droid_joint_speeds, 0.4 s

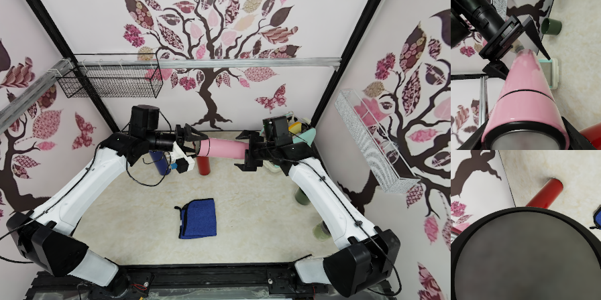R joints 17 83 82 -40 -27 110, 364 -113 286, 51 62 -59, -79 7 -61, 91. L joints -23 94 94 -34 51 109, 347 14 340, 18 -92 -36, -19 32 -93, 63. Camera -58 -56 798, 64 -1 -77, -2 -100 0

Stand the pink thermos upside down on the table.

[0.00, 0.00, -0.01, 0.01, 0.01, 0.01, 0.46, 0.00, 0.00, 0.00, 0.00, 0.00, 0.00, 0.76]
